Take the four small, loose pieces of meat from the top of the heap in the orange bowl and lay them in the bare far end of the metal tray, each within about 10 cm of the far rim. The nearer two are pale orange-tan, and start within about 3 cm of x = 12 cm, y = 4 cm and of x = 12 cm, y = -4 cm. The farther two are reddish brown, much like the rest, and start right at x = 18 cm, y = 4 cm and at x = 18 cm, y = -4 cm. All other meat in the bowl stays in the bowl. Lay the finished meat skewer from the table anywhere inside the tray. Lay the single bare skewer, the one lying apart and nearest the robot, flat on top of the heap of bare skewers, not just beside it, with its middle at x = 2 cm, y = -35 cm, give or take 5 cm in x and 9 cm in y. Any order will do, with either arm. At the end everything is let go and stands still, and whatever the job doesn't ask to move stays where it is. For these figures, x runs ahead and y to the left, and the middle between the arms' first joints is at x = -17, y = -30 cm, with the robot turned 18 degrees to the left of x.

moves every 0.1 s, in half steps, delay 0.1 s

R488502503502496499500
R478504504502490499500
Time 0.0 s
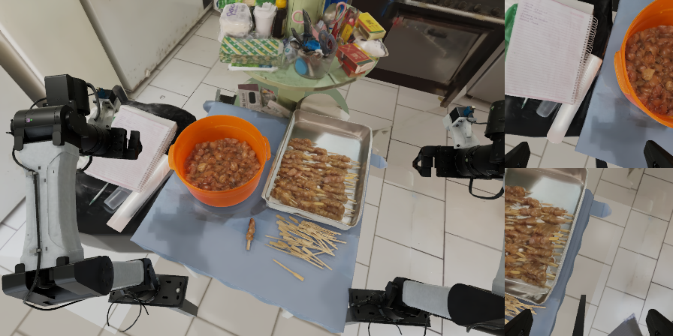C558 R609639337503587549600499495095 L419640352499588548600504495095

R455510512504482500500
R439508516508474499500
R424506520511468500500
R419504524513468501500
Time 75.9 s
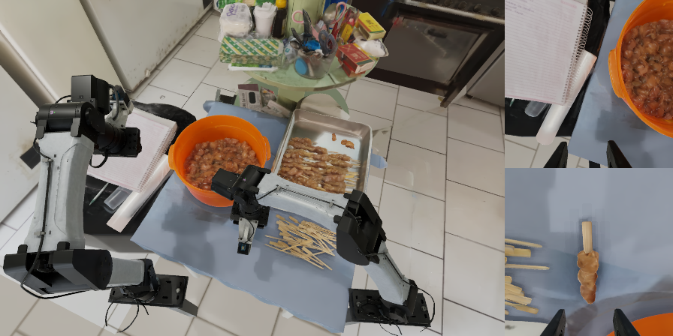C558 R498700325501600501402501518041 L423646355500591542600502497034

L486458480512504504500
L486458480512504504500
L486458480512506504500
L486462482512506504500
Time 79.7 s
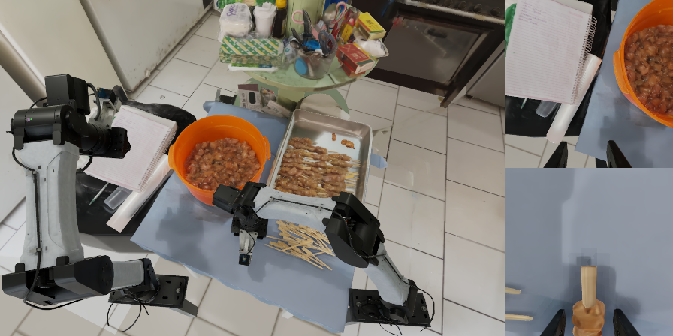C558 R498713322500600501401500515040 L419640352500588548600504495034

R506502500500502500490
R506502500500502500490
R506502500499502498490
R505502502499502498490
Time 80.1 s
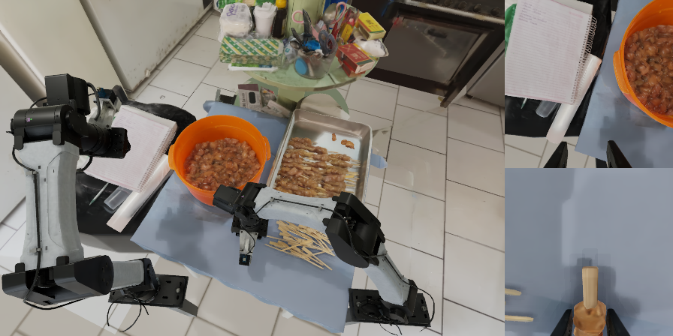C558 R498713322500600501401500516027 L419640352500588548600504495034

R503502503500502500490
R503502501500500500490
R502502499499500498490
R502502499499500498490
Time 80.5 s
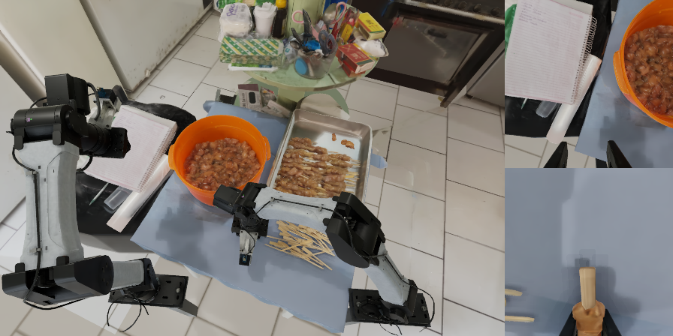C558 R498713322500600501401500516018 L419639352499588548600504495034

R502502499500500500491
R502502499500500500491
R502502499500500500495
R502502499499500498495
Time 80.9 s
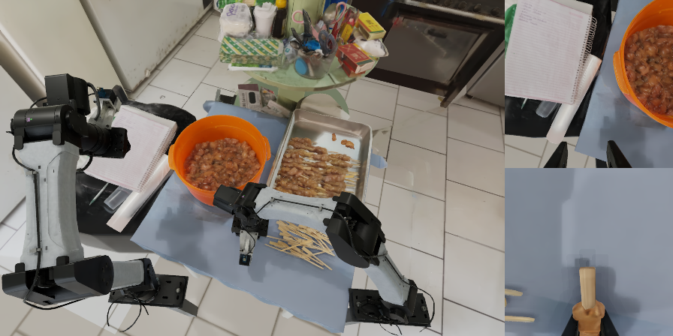C558 R498713322500600501401500516017 L419639352500588548600504495034

R502502499499500498495
R502502499499500498505
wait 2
R502490499
R502478499
R502454499499502498500
R499430503502504499500
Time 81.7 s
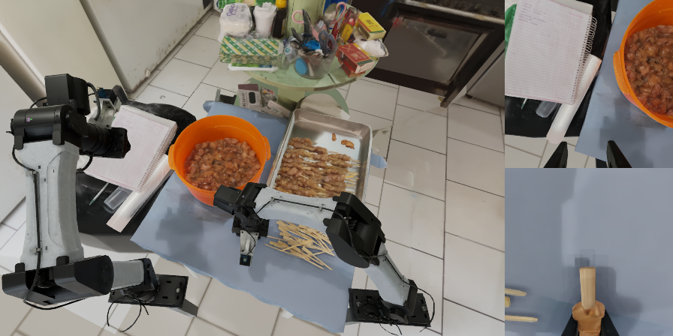C558 R499712321502600500401502516017 L419639352500588548600504495034

R504412509503516503500
R517402510503528503500
R530404511503540501500
R535402518503548503500
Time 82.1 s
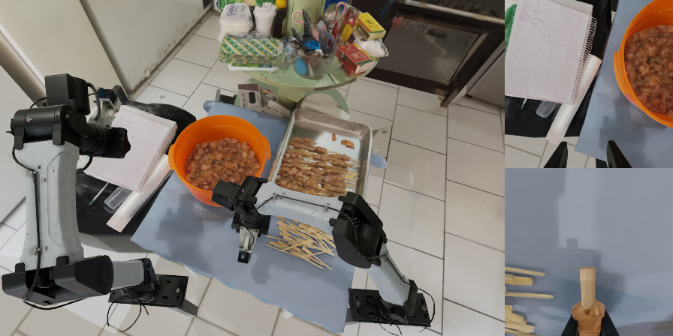C558 R501703321504600499403504526017 L419639352500588548600504495034

R536412520504552505500
R535424518504554505500
R529434512506554504500
R525442509506554504500
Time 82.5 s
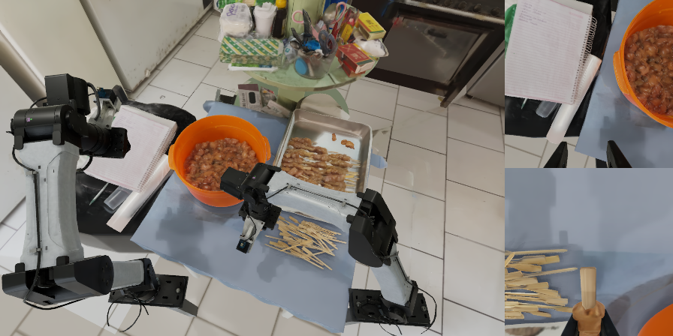C558 R507694323504600499413504549017 L419639352500588548600504495034

R524448512505556502500
R528450517505556502500
R534450525506556504500
R535446529507556506500
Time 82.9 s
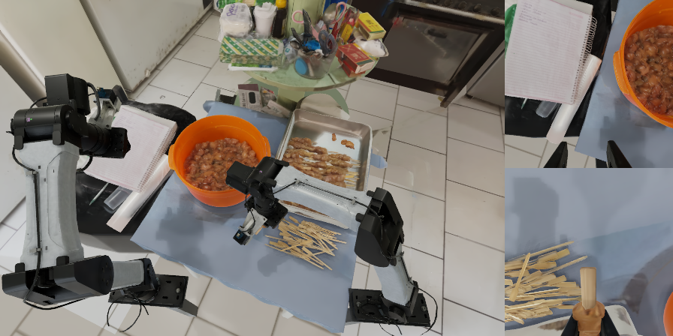C558 R511691325506600498429506570017 L419639352500588548600504495034

R541444533507556506500
R548448535506556504500
R553456537506556504500
R556462538506554504500
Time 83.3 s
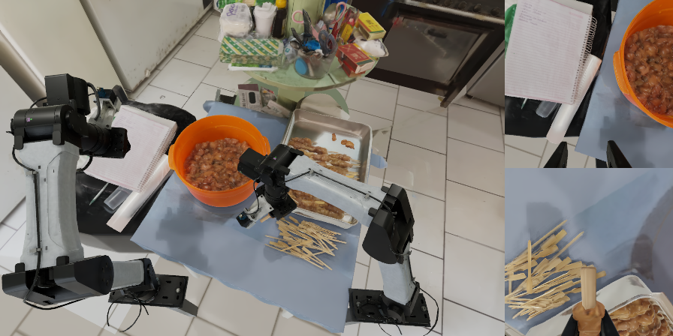C558 R519686330504600498452504587017 L419639352500588548600504495034

R557472540506554504500
R556476542506552504500
R554486543506552504500
R553492546508552503500
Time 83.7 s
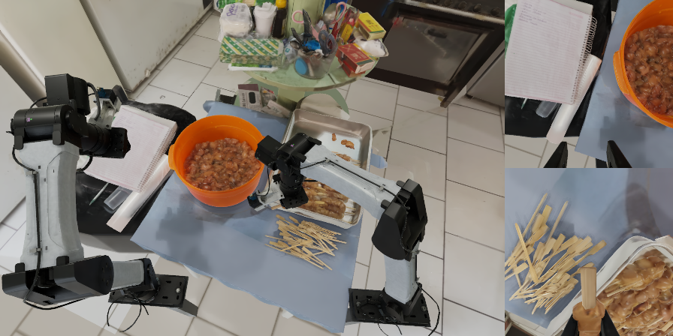C558 R529685336505600496477505597017 L419639352500588548600504495034

R552498548509552505500
R549502553511552506500
R546508557514552507500
R543514558514550507500
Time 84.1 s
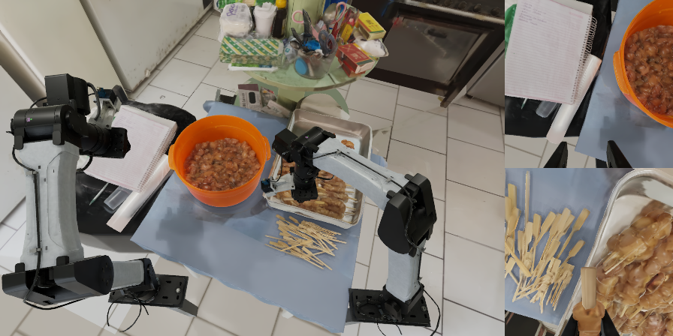C558 R539689341506600494505506600017 L419639352500588548600504495034

R535518555514546507500
R526520550516540507500
R514512540514530507500
R504514533514520507500
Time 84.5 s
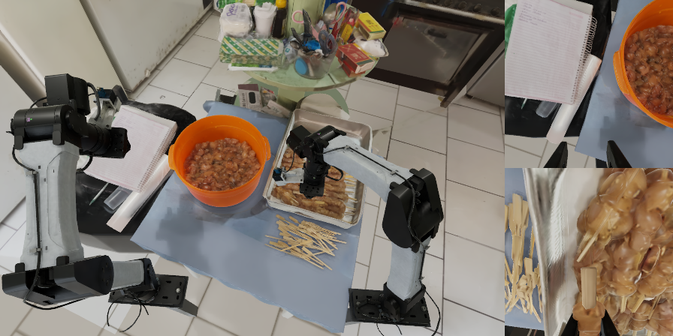C558 R546695346505600494526505596017 L419639352500588548600504495034

R499512530514516507500
R500516526513512506500
R497506525511510506500
R494504524511506506500
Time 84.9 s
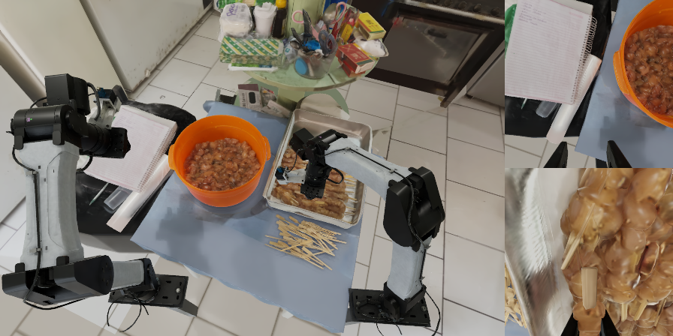C558 R547699347504600495532503595017 L419639352500588548600504495034

R494504522510504504500
R494508517510502504500
R496508517508502503500
R496508517508500503500
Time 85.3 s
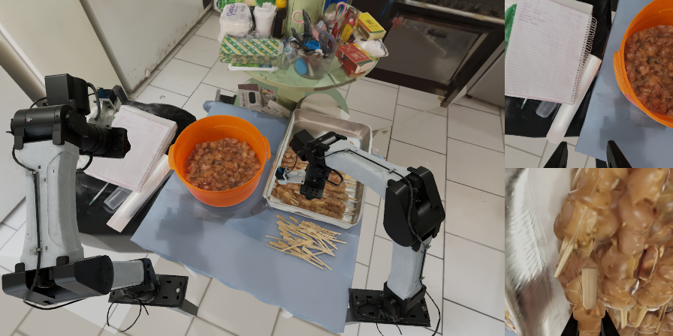C558 R547701347504600496533503594017 L419639352500588548600504495034

R495508519508500503500
R496508517508500503500
R496504517508500503500
R496502517508500503500
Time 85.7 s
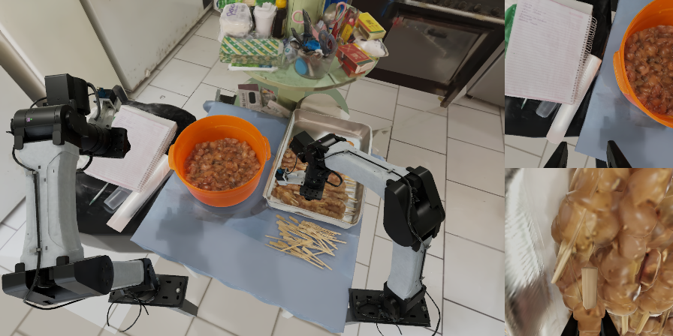C558 R547702348503600497533502594017 L419639352500588548600504495034

R496498517508500503500
R495498515505500502500
R497496514505500502500
R497496514
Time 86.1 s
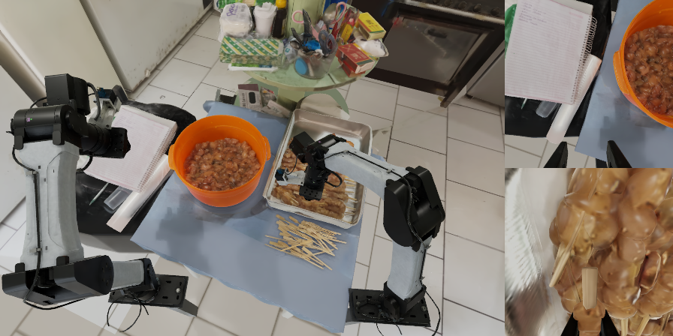C558 R546702348503600498533501594017 L419639352500588548600504495034

R498496512
R497496510
R497496508
R498496505
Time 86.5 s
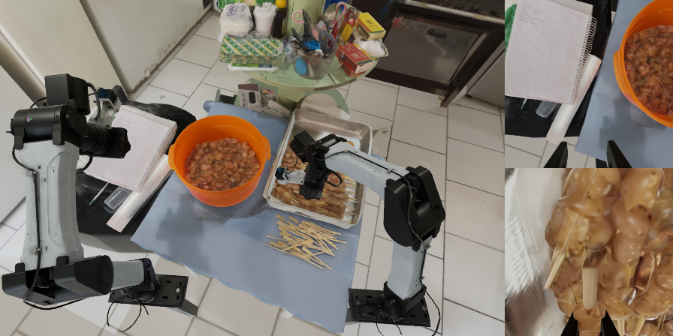C558 R546702349502600499534501594017 L419639352500588548600504495034

R498496505
R499498503
hold
hold
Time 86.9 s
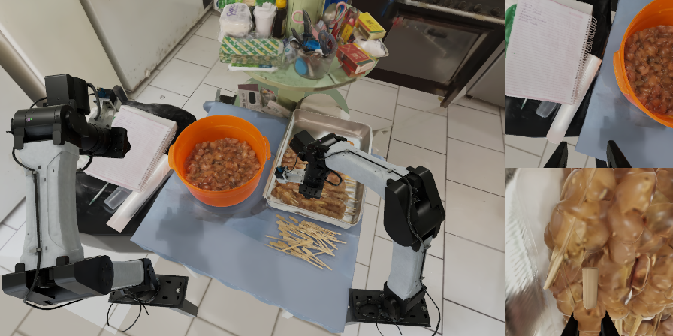C558 R546702350501600499534500594017 L419639352500588548600504495034

R500500500500500500514
R500500500500500500510
R500500500500500500506
hold
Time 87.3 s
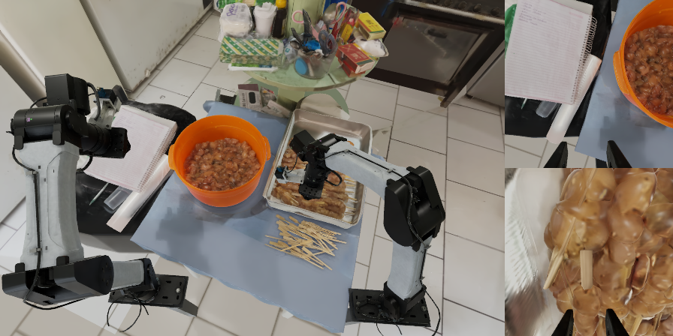C558 R546702350501600500534500594028 L419639352500588548600504495034

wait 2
R500490500
R500478500
R502454499
R504438494500500500500
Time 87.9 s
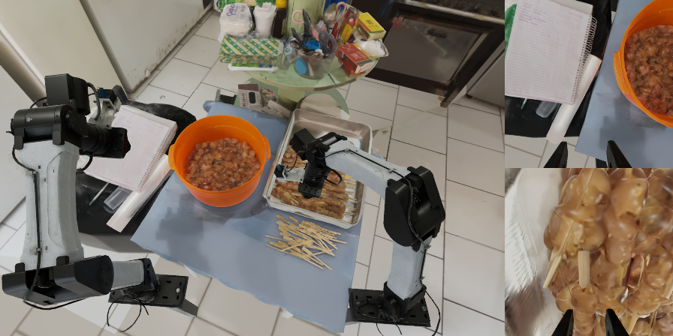C558 R545699351501600501534499594028 L419639352500588548600504495034

R496424495505504502500
R486418493509506505500
R471412497513508510500
R458410502516508513500
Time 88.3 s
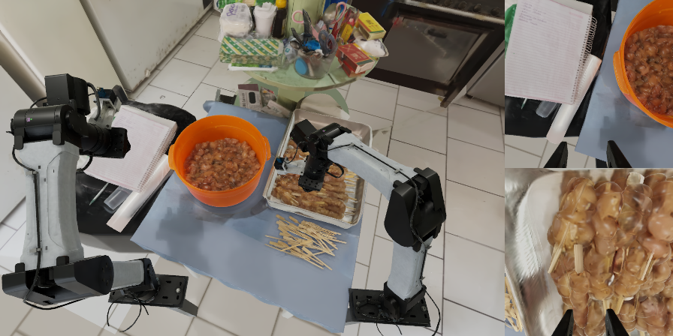C558 R544690353499600504536496593028 L419639352500588548600504495034

R442418502514508514500
R438426501512510514500
R435434504512512514505
R436448506508514514505
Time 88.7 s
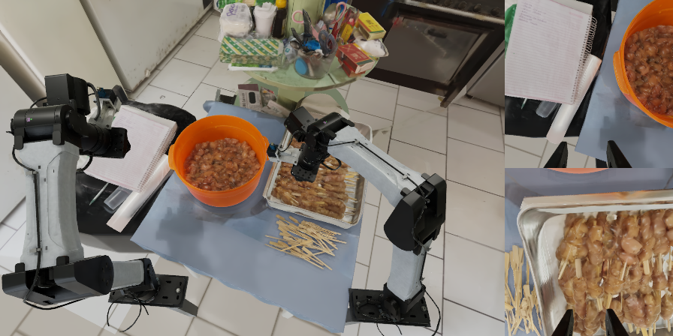C558 R534676356491598515538490592029 L419639352500588548600504495034

R434458507505516513506
R435466509505516513500
R435464509504518516505
R435460511507520517500
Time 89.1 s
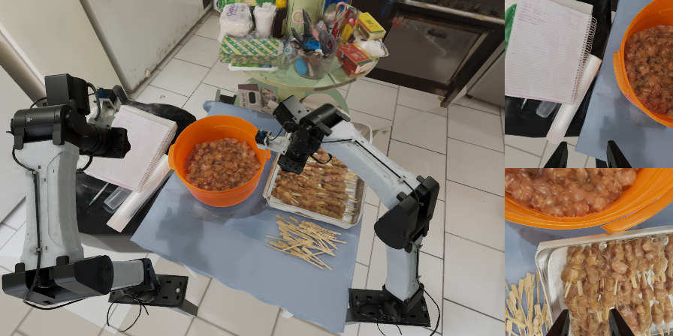C558 R523668359484596522544487589036 L419639352500588548600504495034

R432460514507524519505
R431464515507526519500
R426482519507526519505
R423500522506528521500
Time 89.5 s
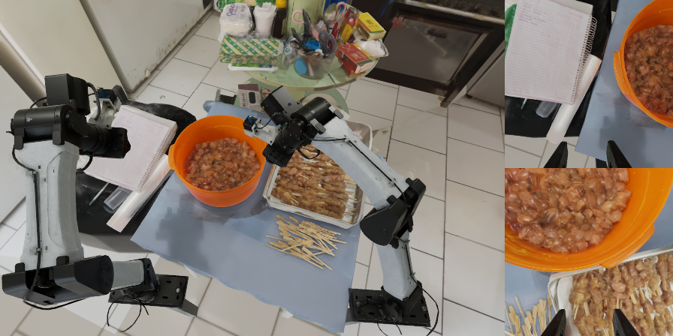C558 R511660362476592530554487583041 L419639352500588548600504495034

R424522526506528519500
R419532535508528520500
R417538540510526520500
R416540542511526522500
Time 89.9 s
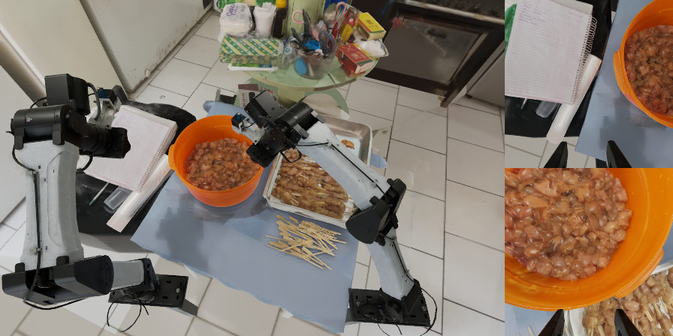C558 R501666365474590534564490576043 L419639352500588548600504495034

R419542545511526522500
R424542546512526523500
R427544549513530523500
R431546547513534523500
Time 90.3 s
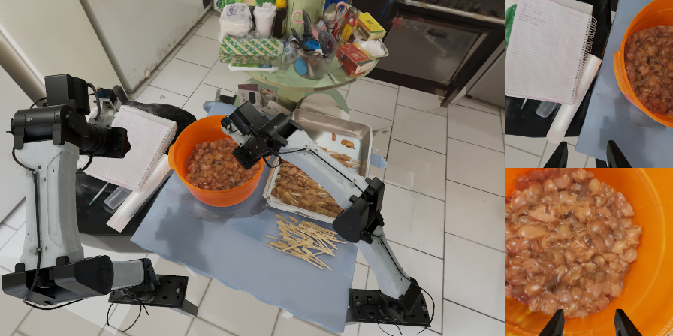C558 R492674370472587539572493569043 L419639352500588548600504495034

R448536536509528518500
R457538532509530516500
R466528533509530518500
R468522534509532518500
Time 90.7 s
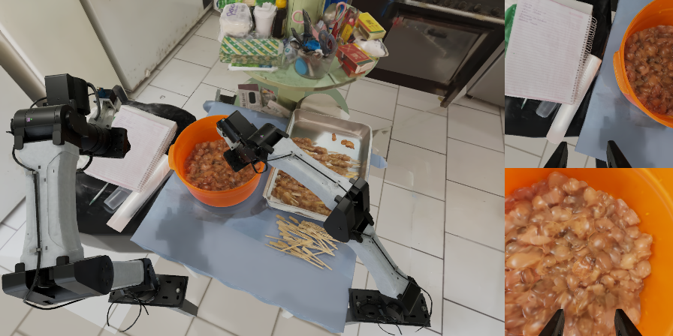C558 R486682374473585545581495558043 L419639352500588548600504495034

R474520526508524514500
R480530519506520509500
R482528514505516507500
R483524511504514505500
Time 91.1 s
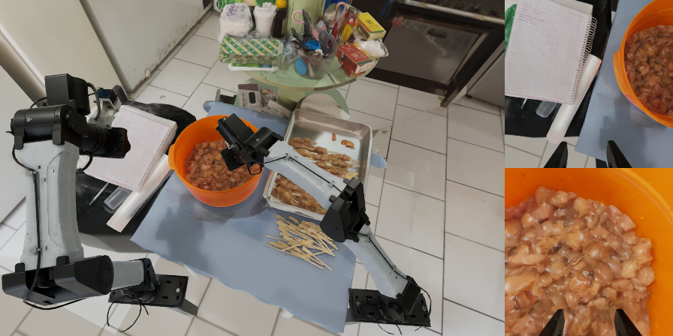C558 R485684376474583549587498550043 L419639352500588548600504495034

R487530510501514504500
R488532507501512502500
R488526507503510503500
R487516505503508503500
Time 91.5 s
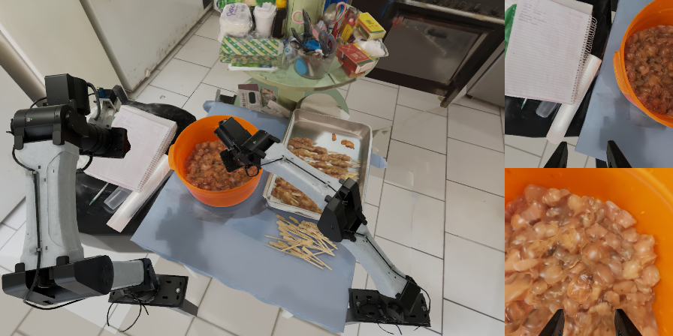C558 R485689377477584549589498546043 L419639352500588548600504495034

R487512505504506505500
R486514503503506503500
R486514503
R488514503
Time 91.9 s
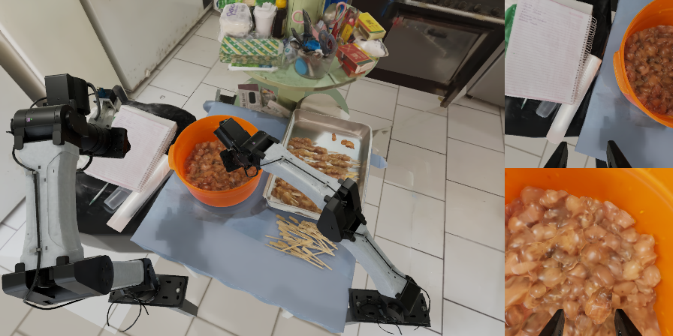C558 R485689377477584549590498544043 L419639352500588548600504495034

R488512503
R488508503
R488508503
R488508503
